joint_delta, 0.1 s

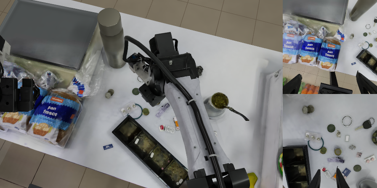R joints 28 128 120 -70 -9 -31, 413 44 130, 11 24 -96, 88 -48 -2, 24. L joints 28 79 98 -85 7 12, 254 323 309, 42 9 -90, 25 -97 2, 92. Camera 153 -4 782, 35 11 -93, 30 -96 0

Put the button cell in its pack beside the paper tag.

R500488494500501499501
